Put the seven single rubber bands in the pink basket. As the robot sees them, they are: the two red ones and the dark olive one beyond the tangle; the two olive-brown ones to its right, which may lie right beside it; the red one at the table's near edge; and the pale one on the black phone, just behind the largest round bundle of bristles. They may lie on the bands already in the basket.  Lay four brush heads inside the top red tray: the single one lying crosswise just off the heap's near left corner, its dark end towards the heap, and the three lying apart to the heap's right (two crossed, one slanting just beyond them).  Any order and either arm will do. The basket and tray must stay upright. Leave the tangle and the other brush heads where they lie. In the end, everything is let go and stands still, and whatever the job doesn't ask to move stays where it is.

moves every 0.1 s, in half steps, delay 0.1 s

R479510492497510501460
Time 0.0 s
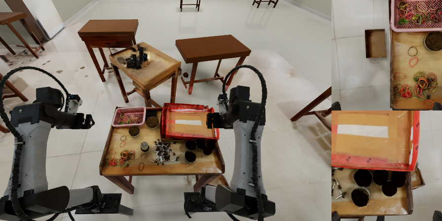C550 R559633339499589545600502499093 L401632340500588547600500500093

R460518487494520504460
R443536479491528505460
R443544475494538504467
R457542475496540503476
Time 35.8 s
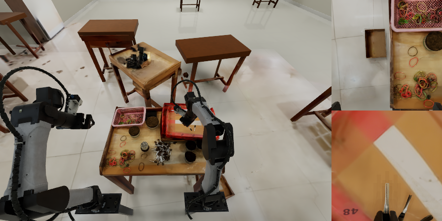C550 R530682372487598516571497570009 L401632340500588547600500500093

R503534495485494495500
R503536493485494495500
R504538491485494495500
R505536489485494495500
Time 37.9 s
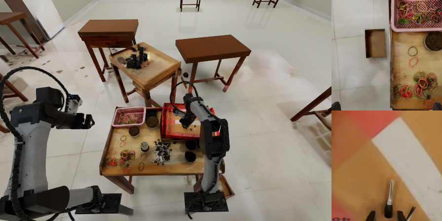C550 R531688372490599507567501575022 L401632340500588547600500500093

R457410451504486502500
R441418434504486500500
R431430427506486501500
R433454423504488502500
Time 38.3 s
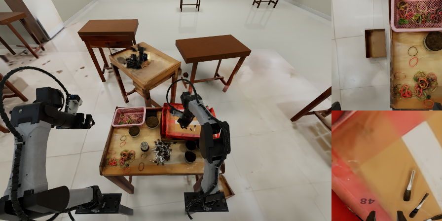C550 R525680366490599506561501579022 L401632340500588547600500500093

R457476442
R459488447502498501500
R454492444504498500500
R442492436506496501500
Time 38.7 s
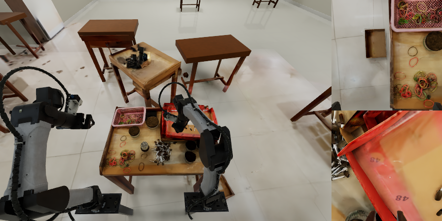C550 R517678356490599503556503583022 L401632340500588547600500500093

R449482458510498503500
R451486463511500505500
R449496462511500505500
R444504451509498504500
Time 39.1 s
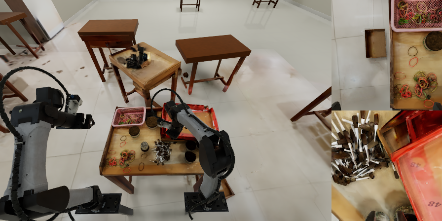C550 R509679346491600502552503585022 L401632340500588547600500500093

R449498462509498504500
R449498467511498505500
R448504464513500506500
R442510454511498505500
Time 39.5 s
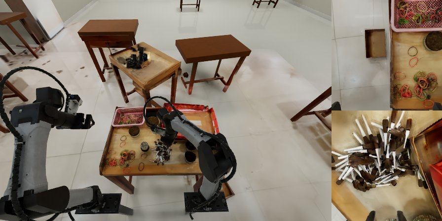C550 R502683338491600500548504587022 L401632340500588547600500500093

R448502464511498505500
R449506471510500507500
R449512469512500508500
R448516464510498507500
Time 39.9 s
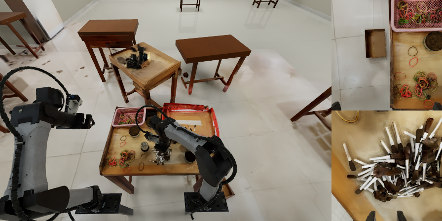C550 R494687330492600500545503589022 L401632340500588547600500500093

R446516465510494507500
R451512477511496510500
R460512485510498507500
R469510490508500506500
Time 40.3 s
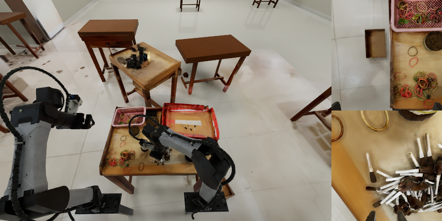C550 R488691323491600501540502592022 L401632340500588547600500500093

R472510493506500505500
R478514494505498504500
R481516493
R481516493504498502500
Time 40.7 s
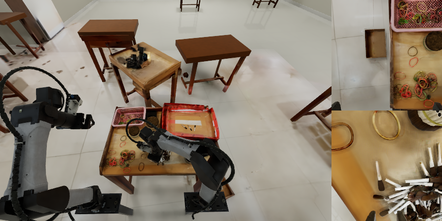C550 R485693321490599502538502592022 L401632340500588547600500500093

R483514494
R485514495505498503500
R487516496503498504500
R487514498
